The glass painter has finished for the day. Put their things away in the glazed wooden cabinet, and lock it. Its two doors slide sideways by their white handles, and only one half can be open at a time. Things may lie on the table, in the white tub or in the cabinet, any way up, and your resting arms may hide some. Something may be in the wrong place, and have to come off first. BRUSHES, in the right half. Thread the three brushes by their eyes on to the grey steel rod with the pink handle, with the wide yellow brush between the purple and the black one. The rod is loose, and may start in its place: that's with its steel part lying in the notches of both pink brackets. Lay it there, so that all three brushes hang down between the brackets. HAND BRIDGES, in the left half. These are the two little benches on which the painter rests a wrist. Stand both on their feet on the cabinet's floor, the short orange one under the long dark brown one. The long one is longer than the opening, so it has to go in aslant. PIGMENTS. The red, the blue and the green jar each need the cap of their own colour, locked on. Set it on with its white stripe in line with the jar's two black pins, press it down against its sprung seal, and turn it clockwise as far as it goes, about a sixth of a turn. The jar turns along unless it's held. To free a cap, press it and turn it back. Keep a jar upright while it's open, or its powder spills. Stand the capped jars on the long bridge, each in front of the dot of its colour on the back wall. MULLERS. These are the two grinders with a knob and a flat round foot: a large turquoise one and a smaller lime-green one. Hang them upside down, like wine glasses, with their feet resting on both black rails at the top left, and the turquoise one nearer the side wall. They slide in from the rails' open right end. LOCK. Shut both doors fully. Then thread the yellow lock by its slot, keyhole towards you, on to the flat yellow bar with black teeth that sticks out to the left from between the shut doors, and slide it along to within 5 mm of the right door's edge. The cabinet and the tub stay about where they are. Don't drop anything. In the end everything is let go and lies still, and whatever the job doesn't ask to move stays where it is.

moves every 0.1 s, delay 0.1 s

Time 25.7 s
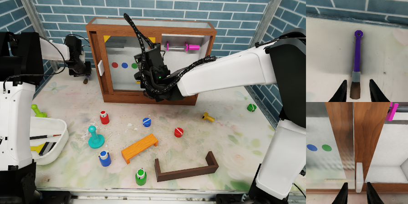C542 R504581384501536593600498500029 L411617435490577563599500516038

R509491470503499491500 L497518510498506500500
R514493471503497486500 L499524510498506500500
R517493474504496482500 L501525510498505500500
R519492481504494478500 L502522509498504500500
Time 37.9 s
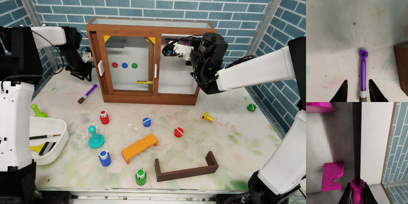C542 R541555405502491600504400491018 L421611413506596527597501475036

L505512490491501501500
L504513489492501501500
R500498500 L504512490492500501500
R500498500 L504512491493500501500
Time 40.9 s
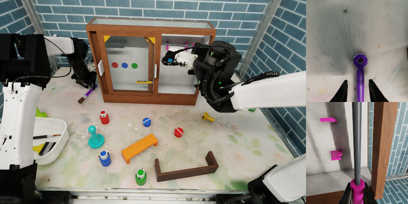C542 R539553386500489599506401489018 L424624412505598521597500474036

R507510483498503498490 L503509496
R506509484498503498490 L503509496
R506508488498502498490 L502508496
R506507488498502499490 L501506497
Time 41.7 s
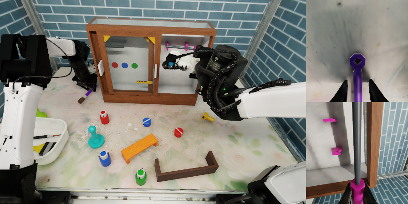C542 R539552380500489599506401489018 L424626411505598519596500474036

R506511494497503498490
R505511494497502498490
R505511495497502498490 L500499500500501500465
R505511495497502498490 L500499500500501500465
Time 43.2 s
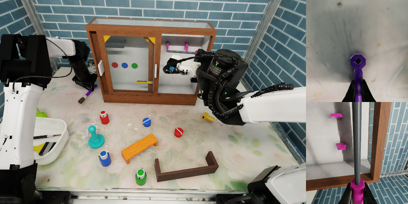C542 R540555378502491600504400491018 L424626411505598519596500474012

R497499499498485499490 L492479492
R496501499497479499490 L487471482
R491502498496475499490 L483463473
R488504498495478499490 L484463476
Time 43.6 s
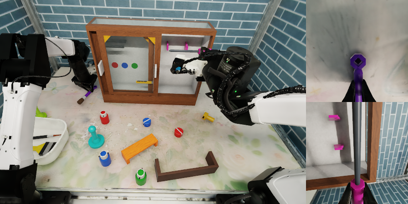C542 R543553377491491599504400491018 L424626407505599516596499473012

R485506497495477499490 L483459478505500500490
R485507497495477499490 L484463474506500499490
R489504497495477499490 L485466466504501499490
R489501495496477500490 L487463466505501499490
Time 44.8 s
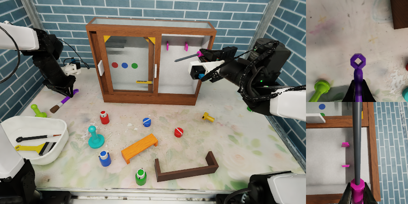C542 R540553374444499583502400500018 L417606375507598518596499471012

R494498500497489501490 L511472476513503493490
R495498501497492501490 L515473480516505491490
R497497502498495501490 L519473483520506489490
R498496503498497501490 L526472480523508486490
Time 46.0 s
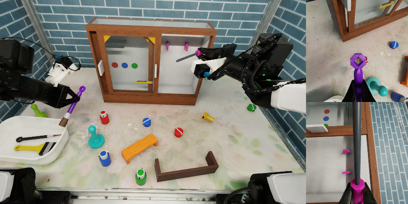C542 R538553374436501576502400504018 L439587352542570557587488452012

L535471499521506487490
L536466500522505487490
L538464502523505486490
L535467501522504487490
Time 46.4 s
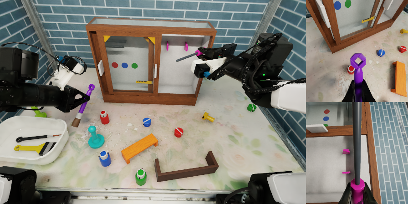C542 R538553374436501576502400504018 L450584349553557563581486443012

L534465503522502487490
L535462506524501486490
L534462506523500486490
L534460507524499485490
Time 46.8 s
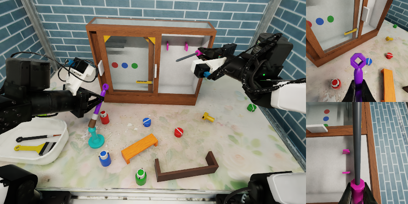C542 R538553374436501576502400504018 L463581346563544564575487435012

L535456508525499484490
L532457508523499485490
L532457508522498484490
L533454508523498483490
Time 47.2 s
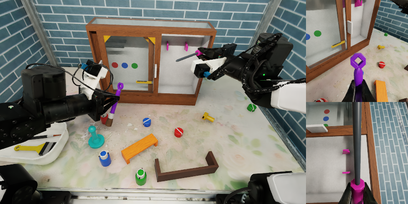C542 R538553374436501576502400504018 L476578345569531565570490430012

L529456507521499483490
L530455507521499483490
L532452507522499481490
L527454504520499483490
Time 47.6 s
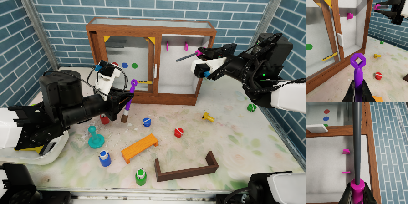C542 R538553374436501576502400504018 L488576345573519566568494427012

L528450505520499482490
L530443507522499480490
L535443508522500481490
L534445507520501481490
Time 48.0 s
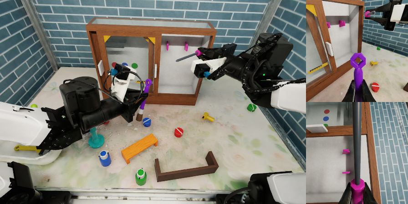C542 R538553374436501576502400504018 L499575346576510565565496424012

L520445505518500483490
L515447504516499483490
L513452503515499485490
L510459502512499487490
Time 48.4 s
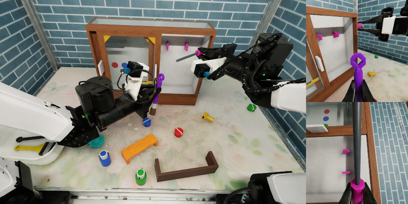C542 R538553374436501576502400504018 L508571348577499564564498423012

L508463503511500489490
L507464503510499489490
L508465505509499490490
L508468505508499490490
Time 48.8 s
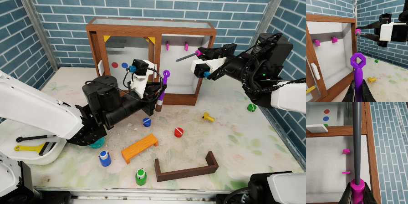C542 R538553374436501576502400504018 L512569349577494564564499423012

L504469504508500491490
L504470504508500491490
L504470504508500491490
L504470504508500491490
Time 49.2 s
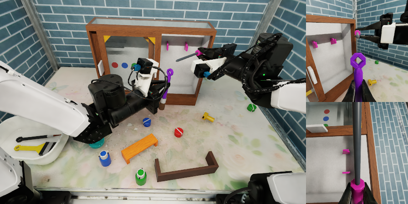C542 R538553374436501576502400504018 L514568351577494564564499423012

L503470504507500491490
L502470503507500491490
L500470502507500491490
L499471501507500492490
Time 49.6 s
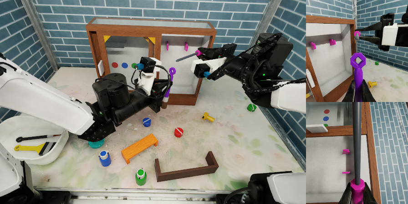C542 R538553374436501576502400504018 L516568352577493564564499423012

L498472501507500492490
L498472501507500492490
L498472501507500492490
L499474499507500492490
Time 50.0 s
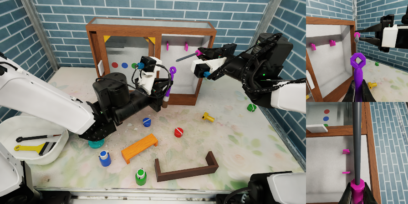C542 R538553374436501576502400504018 L516567352577491563564499423012

L499480498505500494490
L498487498503500496490
L498493500
L499496500
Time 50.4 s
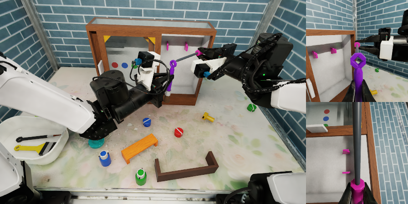C542 R538553374436501576502400504018 L516562352576484563564499423012

L500498499
L500498499
hold
hold
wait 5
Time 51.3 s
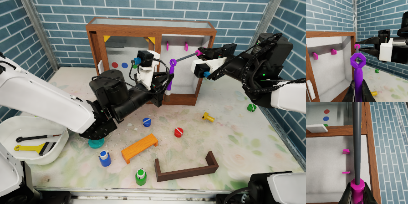C542 R538553374436501576502400504018 L516561352576483563564499423012

hold
L500502501
L500502501
hold
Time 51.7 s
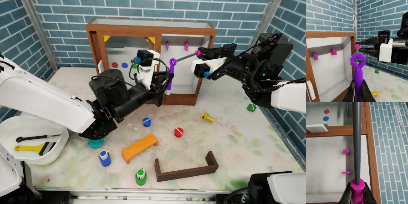C542 R538553374436501576502400504018 L516561352576483563564499423012

hold
hold
hold
hold
L499500501
L499499501
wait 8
R499500500
R498500499
R496500498500499500490
R495500498500498500490
R492500497
R490500496500497500490
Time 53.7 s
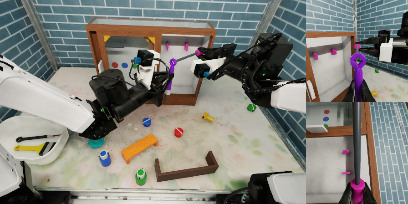C542 R538553374435501576502400504018 L516561352576484563564499423012

R492500497
R493500497500498500490
R493500497500497500490
R492500497
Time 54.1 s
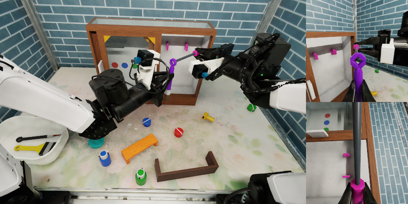C542 R535552373433501575502400504018 L516561352576484563564499423012

R492500497
R493500497
R494501498500498500490
R495501498
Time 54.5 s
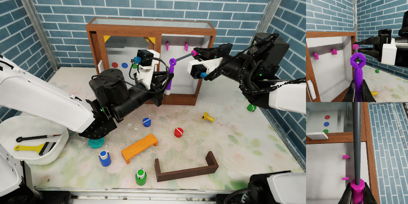C542 R534552373433501574502400503018 L516561352576484563564499423012

R495501498
R496502498
R496502498
R496502498
R496502498
R497502498
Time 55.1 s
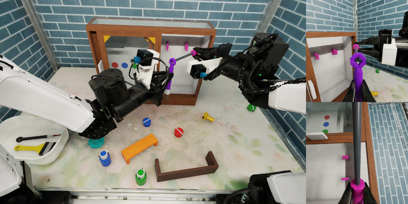C542 R534552373433500574502400503018 L516561352576484563564499423012

R498502498
hold
R502501501
R502502501
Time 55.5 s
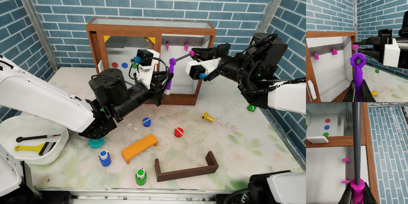C542 R533552372431500572502400503018 L516561352576484563564499423012

R502501501
R502501501
R502501501
R502501501
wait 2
R500501500
R499501499
R497501498499499500490 L501501502
R496501498 L502502503
R495501497 L505503506
R494501497499498500490 L509505509500500501490
R494501497 L514505513
R496501498 L517505515
R496501498 L519506517
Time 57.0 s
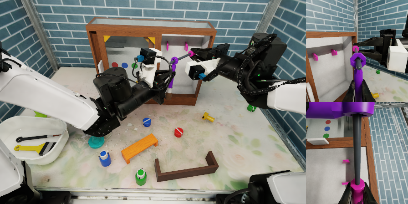C542 R532552372430500572502400503018 L518561355575484564564499423012

R497501498 L519507517
R497502498 L517507515
R497502498 L515507513
R497502498 L511507509
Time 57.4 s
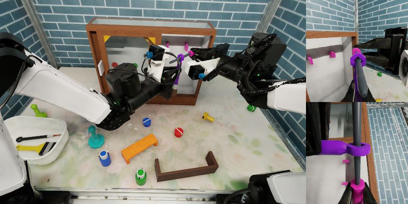C542 R531552372430500572503400503018 L523561360575483564564499424012

R498501499 L509507506
L506504503500501501505
L504501501501501500500
L504501500501501500514
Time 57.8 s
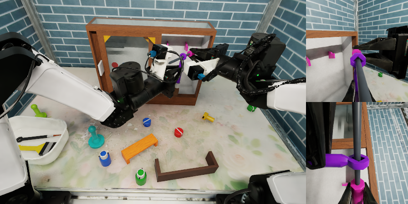C542 R531552372430501571502400503018 L525561362575484564564499424012

L504501500
L503502500
R501497500 L502507501500501501490
R501495500 L502509501499501502490
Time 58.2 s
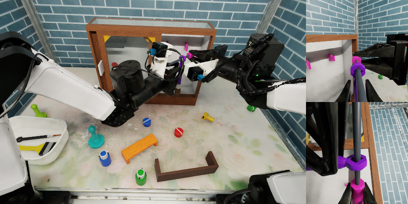C542 R531554371430503571502400506018 L525559362575481563564499423023

R501495500 L503510500499501502494
R501495500 L502510501
R501495500 L501508501
R501495500 L501505501
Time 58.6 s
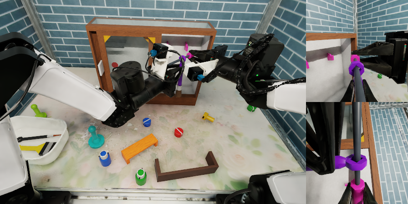C542 R531554371430503571502400505018 L525560362576482563563499423015

R500496500 L500502500500500501509
R500496499 L499502500500500501509
R500497499 L499502501500500501505
hold
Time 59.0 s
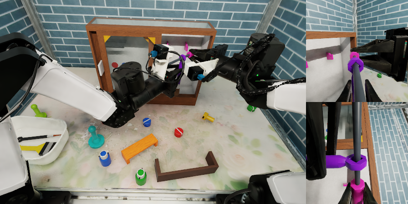C542 R531553371430502571502400504018 L526561361576483562563499422024

L499502501
hold
L497499498500499500500
L495495496500499499500
L490497492
L486498488
L479496483500498497500
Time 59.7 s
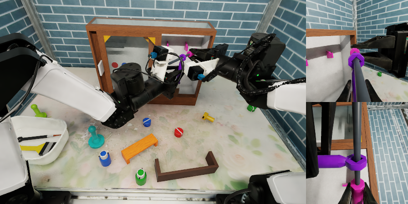C542 R531552371429501571502400503018 L525563361577485562563500422024

L474488479501497495500
L467487480498494494500
L464489481495491494500
L461490483490487492500
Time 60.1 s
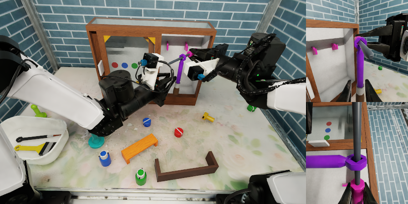C542 R531552371429501571502400503018 L517566357575488565566499425024

L459495486486484491500
L456501489482481491500
L453508492480479492500
L452513493478478493500
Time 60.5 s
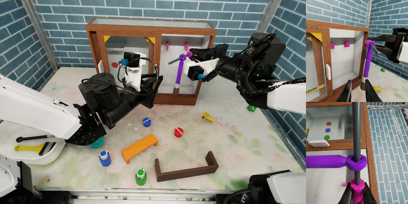C542 R531552371429501571502400503018 L505563352564490576575487435024

L451518493478478493500
L451521493477478494500
L451525492477478495500
L451525492477477495500
